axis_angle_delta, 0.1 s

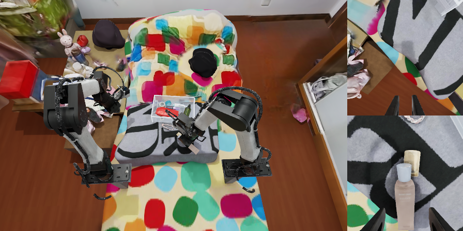R 189 -65 60, 13 14 -98, 71 -70 -1, 55. L 326 300 174, 12 -16 -98, -77 -64 1, 16. Camera -174 21 996, 48 -2 -88, -4 -100 0

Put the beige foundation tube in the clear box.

right position: 0.0 0.0 -1.8; rotation: -0.14 0.10 0.99 1.0; gripper: 4.7
left position: 0.0 0.0 0.0; gripper: 1.6
